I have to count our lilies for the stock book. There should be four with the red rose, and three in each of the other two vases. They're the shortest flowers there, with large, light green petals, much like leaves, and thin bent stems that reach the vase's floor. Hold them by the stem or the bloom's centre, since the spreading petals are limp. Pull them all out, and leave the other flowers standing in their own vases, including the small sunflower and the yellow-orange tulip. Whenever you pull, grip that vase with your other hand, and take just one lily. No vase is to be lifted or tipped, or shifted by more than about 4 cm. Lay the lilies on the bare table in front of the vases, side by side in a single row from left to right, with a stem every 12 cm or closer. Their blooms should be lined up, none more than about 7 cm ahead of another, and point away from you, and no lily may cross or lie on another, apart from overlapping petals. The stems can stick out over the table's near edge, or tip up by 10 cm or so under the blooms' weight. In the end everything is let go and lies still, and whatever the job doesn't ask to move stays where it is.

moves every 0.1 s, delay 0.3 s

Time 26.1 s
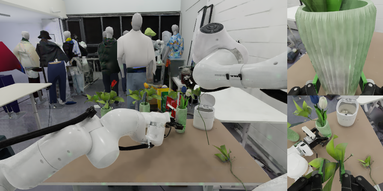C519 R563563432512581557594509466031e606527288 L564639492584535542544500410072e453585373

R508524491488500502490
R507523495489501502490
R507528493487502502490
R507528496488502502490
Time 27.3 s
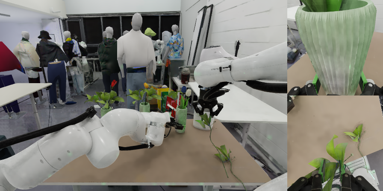C519 R575597422507600505591495459031e604521304 L564639492584535542544500410072e453585373

R507527496488503502490
R506527499489502502490
R504527498489502502490
R504527498490502502490
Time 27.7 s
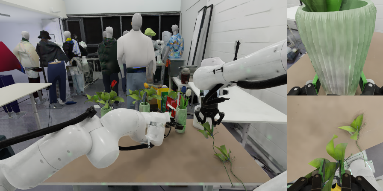C519 R579610420505599486589490456031e601519314 L564639492584535542544500410072e453585373

R503529500491501502490
R501529499492501502490
R502529499492501501490
R500524502495501501490
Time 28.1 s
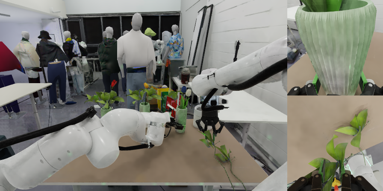C519 R581622419502596471588485456031e598519326 L564639492584535542544500410072e453585373

R498517502
R499515501
R499514499499500501490
R499512500
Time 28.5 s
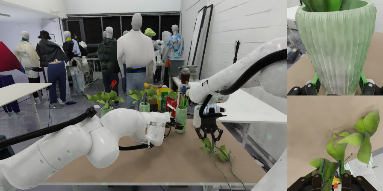C519 R582633419501593463588482456031e594520336 L564639492584535542544500410072e453585373

R499508501
R499504501499501501490
R499504500
R499506500
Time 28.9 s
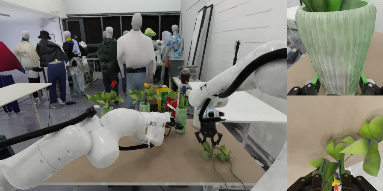C519 R582639419500592462588481456031e593520339 L564639492584535542544500410072e453585373

R499507501
R498507501
R499504500500500500518
R499502500500500500518
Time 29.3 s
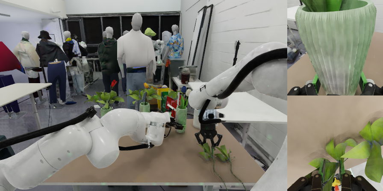C519 R582641419500592461588481456031e593520341 L564639492584535542544500410072e453585373

R499500500500500500518
R499500500500500500511
hold
hold
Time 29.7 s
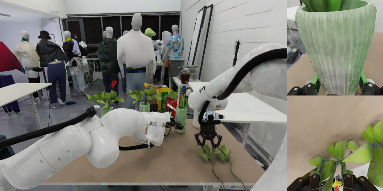C519 R582643419500592461588481456042e592521342 L564639492584535542544500410072e453585373

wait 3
R499479505
R498458510501500500500
R494448515505499499535
R491457516508499497535
